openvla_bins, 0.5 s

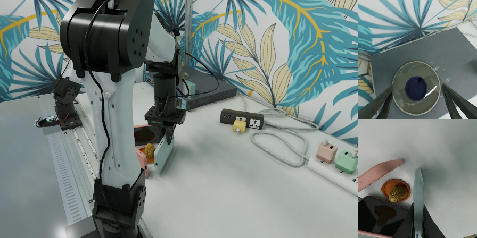R -35 60 654, 1 87 49, 96 12 -24, 12. L -28 -316 1165, 70 57 43, 15 47 -87, 89. Camera 432, 0 -88 -48

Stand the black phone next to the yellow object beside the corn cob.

128 129 128 128 128 128 0 128 128 128 128 128 128 241
